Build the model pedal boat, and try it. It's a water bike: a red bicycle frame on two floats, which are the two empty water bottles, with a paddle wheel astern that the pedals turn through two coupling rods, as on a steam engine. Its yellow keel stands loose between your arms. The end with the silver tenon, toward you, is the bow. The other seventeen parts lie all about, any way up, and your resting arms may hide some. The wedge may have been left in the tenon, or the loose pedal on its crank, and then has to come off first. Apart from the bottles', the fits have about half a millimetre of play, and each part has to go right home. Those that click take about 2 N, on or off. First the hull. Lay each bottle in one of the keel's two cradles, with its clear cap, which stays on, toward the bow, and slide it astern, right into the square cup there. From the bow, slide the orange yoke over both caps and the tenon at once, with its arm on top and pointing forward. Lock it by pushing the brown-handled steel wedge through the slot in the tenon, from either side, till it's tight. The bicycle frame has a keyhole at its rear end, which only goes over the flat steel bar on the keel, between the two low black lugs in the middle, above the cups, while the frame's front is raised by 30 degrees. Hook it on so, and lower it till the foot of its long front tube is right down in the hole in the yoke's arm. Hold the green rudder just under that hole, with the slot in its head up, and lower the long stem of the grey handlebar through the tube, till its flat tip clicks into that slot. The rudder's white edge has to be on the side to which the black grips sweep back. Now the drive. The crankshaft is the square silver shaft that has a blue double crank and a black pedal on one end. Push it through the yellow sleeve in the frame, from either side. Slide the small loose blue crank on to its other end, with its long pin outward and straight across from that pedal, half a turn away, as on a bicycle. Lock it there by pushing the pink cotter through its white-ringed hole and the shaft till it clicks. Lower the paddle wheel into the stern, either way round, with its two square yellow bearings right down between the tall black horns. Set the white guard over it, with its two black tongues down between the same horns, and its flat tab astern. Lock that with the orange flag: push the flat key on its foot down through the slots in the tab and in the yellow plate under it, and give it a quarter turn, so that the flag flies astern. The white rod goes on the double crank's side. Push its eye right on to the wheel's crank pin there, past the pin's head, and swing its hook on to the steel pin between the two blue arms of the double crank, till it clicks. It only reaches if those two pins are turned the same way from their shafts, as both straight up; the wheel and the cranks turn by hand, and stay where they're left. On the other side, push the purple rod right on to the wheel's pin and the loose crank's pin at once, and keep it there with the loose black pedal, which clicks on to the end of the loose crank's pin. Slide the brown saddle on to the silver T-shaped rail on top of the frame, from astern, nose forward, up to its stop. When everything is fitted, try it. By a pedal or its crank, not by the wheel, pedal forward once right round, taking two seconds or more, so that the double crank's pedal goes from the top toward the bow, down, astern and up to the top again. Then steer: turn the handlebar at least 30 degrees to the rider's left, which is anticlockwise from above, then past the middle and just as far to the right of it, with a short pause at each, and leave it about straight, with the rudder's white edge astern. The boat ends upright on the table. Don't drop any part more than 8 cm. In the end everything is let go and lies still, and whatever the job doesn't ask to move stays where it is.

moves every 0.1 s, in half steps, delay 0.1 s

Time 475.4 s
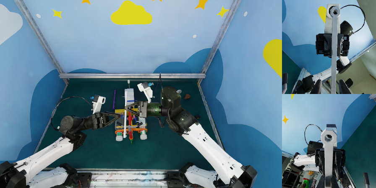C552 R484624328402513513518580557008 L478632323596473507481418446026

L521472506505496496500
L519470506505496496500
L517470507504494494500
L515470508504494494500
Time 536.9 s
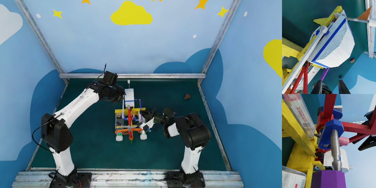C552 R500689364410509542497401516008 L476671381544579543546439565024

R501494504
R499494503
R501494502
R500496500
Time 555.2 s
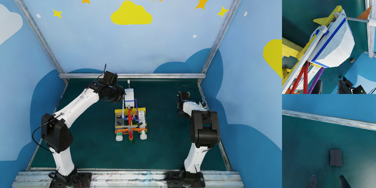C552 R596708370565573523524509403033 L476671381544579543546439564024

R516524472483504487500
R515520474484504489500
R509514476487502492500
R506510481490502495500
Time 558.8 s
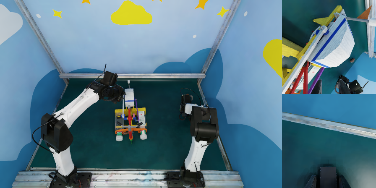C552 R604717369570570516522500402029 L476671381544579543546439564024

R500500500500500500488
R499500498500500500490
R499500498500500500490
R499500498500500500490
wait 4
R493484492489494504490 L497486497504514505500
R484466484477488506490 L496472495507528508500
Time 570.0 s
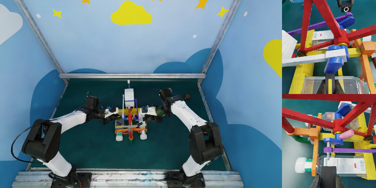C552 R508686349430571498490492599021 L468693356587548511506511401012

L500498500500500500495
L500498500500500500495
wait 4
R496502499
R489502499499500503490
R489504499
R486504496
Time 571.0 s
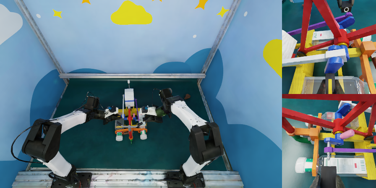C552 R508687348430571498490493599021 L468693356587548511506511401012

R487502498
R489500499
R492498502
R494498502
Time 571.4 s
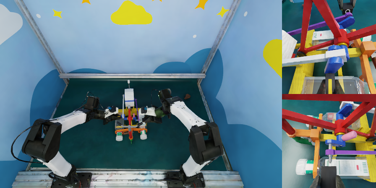C552 R507687348430571497490494599021 L468693356587548511506511401012

R494498502
R494498502
R496498501
R496500499
hold
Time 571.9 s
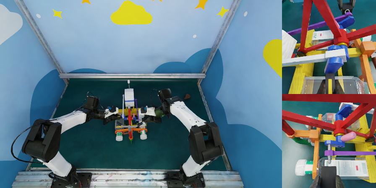C552 R507687348430571498490493599021 L468693356587548511506511401012

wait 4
R501498502
R501498504
R501498504
R501498504
R501498504
R501498504
hold
hold
R499496503
R499498503
R499496503
R499498503
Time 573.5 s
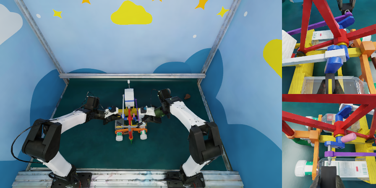C552 R507687348429571497490493599021 L468693356587548511506511401012

hold
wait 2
R497500503
R492500502
R490502503
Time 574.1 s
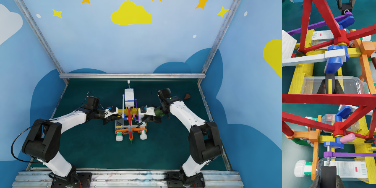C552 R506687348429571498490493599021 L468693356587548511506511401012

R490502501
R489502497
R488500495
R491500497
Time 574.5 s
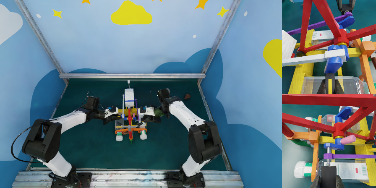C552 R505687348429571497489493599021 L468693356587548511506511401012

R495500497
hold
hold
hold
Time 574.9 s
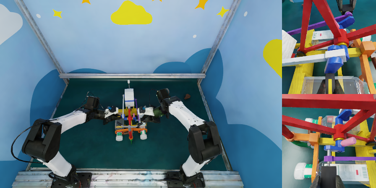C552 R505687348429570497489494599021 L468693356587548511506511401012

hold
hold
hold
hold
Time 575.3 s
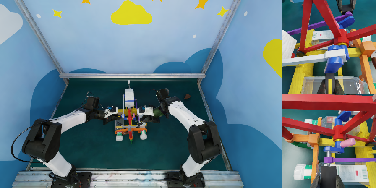C552 R504687348429570497490494599021 L468693356587548511506511401012

R503502497
R503502497
hold
hold
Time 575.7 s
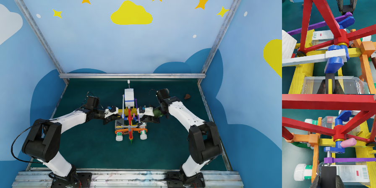C552 R504687348429570497490494599021 L468693356587548511506511401012

hold
hold
hold
hold
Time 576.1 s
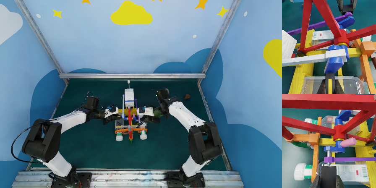C552 R504687348429570498490493599021 L468693356587548511506511401012

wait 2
R494500500
R487498500499500503490
R483498499
R482498502
R484500501
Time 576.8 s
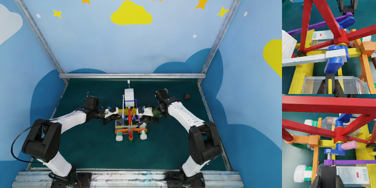C552 R503687348429570498490493599021 L468693356587548511506511401012

R488502502
R488502502
R488502502
R484500501
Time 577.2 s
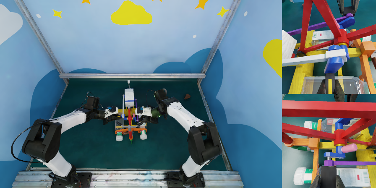C552 R502687347429571498490494599021 L468693356587548511506511401012

R484500501
R485500501
R492502501
R492502501
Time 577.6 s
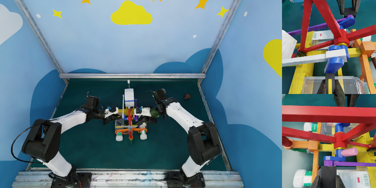C552 R500687347429571498490493599021 L468693356587548511506511401012

R492500502
R492500502
R494500502
R494500502
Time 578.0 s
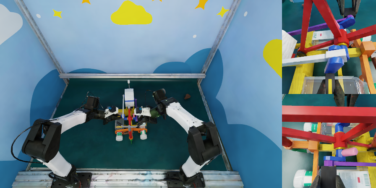C552 R500687347429571498491494599021 L468693356587548511506511401012

R494500502
R494500502
R494500502
R494500502
R494500502
R494500502
R501500502
R507500502500500500490
R507500502
R507500502
R507500502
R507500502
R507500502
R507498502
R507498502
R504498501
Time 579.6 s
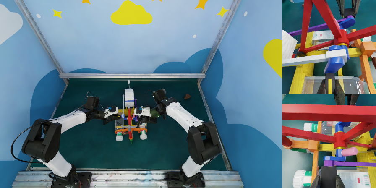C552 R500687347429570497490493599021 L468693356587548511506511401012

R504498499
R504498499
hold
hold
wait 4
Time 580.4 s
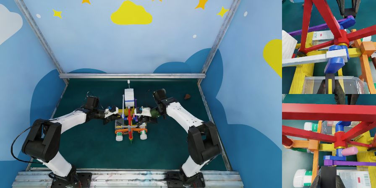C552 R501687347429570497490494599021 L468693356587548511506511401012

hold
R500500500
R497502499
R499502496500498500517
R499502492497498499517
R505498490497498499512
R509492489496496501500
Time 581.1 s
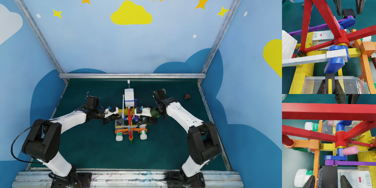C552 R501687347429571496490495599037 L468693356587548511506511401012

R516482491
R521474493
R527470493500498500500
R532464494499500498500
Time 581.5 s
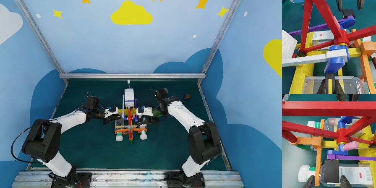C552 R504686347429571495490497599037 L468693356587548511506511401012

R537462505498508494500
R541460516496514489500
R537462530493524485500
R534468541489530480500
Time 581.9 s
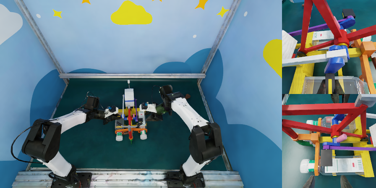C552 R509680350430572498494497600037 L468693356587548511506511401012

R538478551484540476500
R543486560479546473500
R548488564478550471500
R551486567480554471500
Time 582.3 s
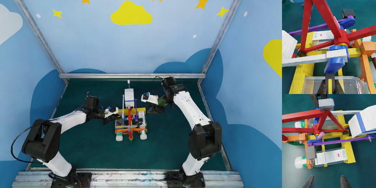C552 R513672359436576506511501599037 L468693356587548511506511401012

R555484564482554472500
R557484559483556474500
R559486559484558476500
R561486558486558477500
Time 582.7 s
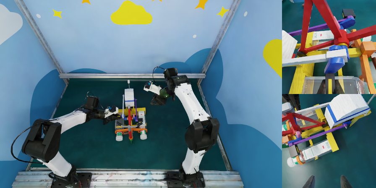C552 R519666369446583516535504594037 L468693356587548511506511401012

R563490557489558478505
R565492557491560480505
R565498557494560481505
R565502559494560483500
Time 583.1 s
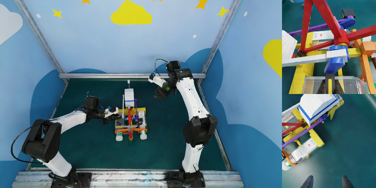C552 R527661378458587526558504581042 L468693356587548511506511401012

R567508562497560484500
R569510564499562484500
R570512568503562484500
R569512570508562487500
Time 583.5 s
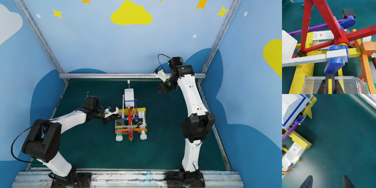C552 R535661386471589534577501563043 L468693356587548511506511401012

R572514571511562488500
R573516577513562489500
R575518581515562489506
R575520583518562490506
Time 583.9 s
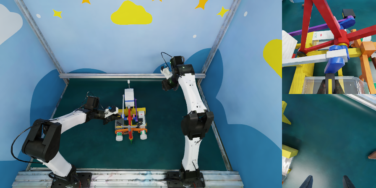C552 R544664394484590540591498541045 L468693356587548511506511401012

R575524581520562491505
R577526580522562491500
R578534578525564492500
R580550573522564491500
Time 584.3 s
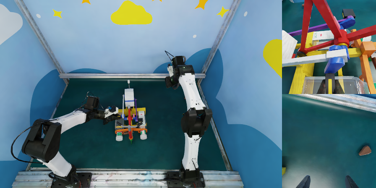C552 R552667402498588548599495515051 L468693356587548511506511401012

R581562568523564493500
R583560568525562492500
R564540555523548493500
R565538550525548492500
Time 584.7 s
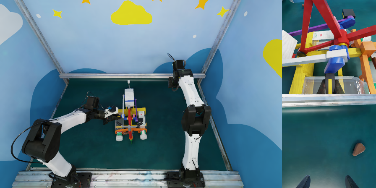C552 R562677409511586550599493489051 L468693356587548511506511401012

R568542547525550492500
R557536538520542491500
R566544533522546491500
R571550530526550489500
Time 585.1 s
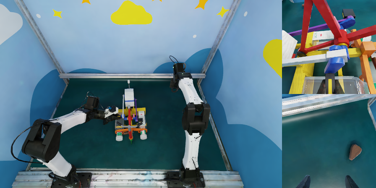C552 R568683413521583552595494471051 L468693356587548511506511401012

R561540524522542491500
R567538525527544491500
R573536525530548490500
R580554514530554490500
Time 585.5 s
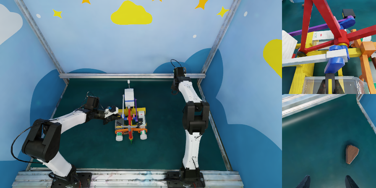C552 R575691414530580552589496455051 L468693356587548511506511401012

R582556507530556488500
R566538508526544489500
R556532505523538488500
R549524503522532489500
